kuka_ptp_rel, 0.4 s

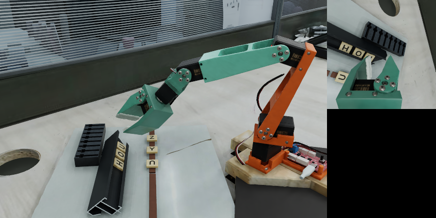R joints 4 -22 34 30 -35, 206 -14 78, 66 -7 -75, 50 -71 50, 21. Camera 53 400 298, 21 -88 -42, -97 -23 -1

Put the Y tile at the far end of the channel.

PTP_REL {A1 1.54, A2 2.30, A3 -6.17, A4 11.54, A5 15.96}
GRIP(20.7)
